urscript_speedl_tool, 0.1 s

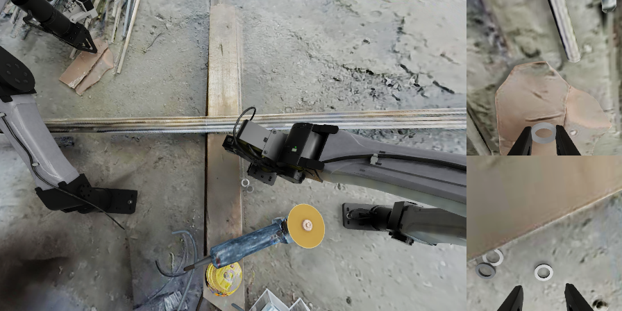R 59 519 65, -16 99 5, 40 2 91, 40. L -500 548 465, 6 99 9, 88 -2 -47, 24. Camera 564, -2 99 17, 100 3 0

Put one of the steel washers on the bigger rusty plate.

speedl(in_tool([0.000, 0.000, 0.000, 0.00, 0.00, 0.00]), a=5) # right
rq_move(145) # right
speedl(in_tool([-0.004, 0.005, 0.008, -0.03, 0.00, 0.00]), a=5) # left
rq_move(207) # left
